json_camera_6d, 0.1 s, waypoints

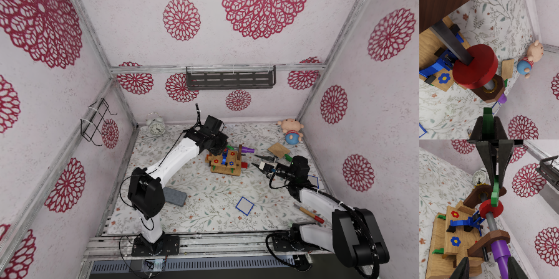R 215 97 806, -83 -33 45, 34 -94 -6, 34. L 76 26 832, 54 13 83, 50 -84 -20, 10. Camera 891, -1 -64 -77
{"right": {"position": [0.215, 0.097, 0.806], "rotation": [-0.441, -0.104, -0.892, 0.343, -0.937, -0.061], "gripper": 0.034}, "left": {"position": [0.076, 0.026, 0.832], "rotation": [-0.676, -0.523, 0.519, 0.500, -0.843, -0.199], "gripper": 0.010}}

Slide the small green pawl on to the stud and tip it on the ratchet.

{"right": {"position": [0.215, 0.096, 0.807], "rotation": [-0.443, -0.101, -0.891, 0.346, -0.936, -0.066], "gripper": 0.035}, "left": {"position": [-0.007, -0.024, 0.825], "rotation": [-0.530, -0.797, 0.289, 0.728, -0.603, -0.326], "gripper": 0.000}}
